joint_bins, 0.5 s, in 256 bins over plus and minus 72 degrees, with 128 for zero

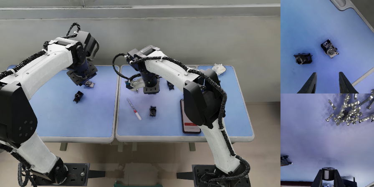R joints 39 139 118 -78 11 -50, 358 -60 23, 1 -23 -97, 100 -1 1, 19. L joints -15 108 85 -60 -13 -59, 376 247 91, 18 18 -97, 70 -71 0, 37. Camera 2 -1 703, 45 1 -89, 1 -100 0

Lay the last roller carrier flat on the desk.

128 128 128 128 128 129 13 128 128 128 128 128 128 101
